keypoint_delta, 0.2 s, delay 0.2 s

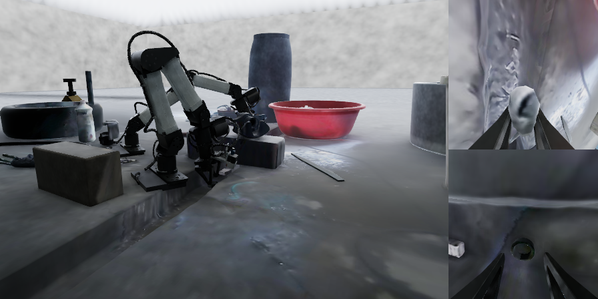R -46 359 1069, 20 98 8, -36 15 -92, 59. L 155 273 1499, 45 89 1, 86 -43 -27, 30. Camera 394, 0 23 97, 100 1 0

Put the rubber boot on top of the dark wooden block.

R502515505498499497499499507 L500500500474513508525488492
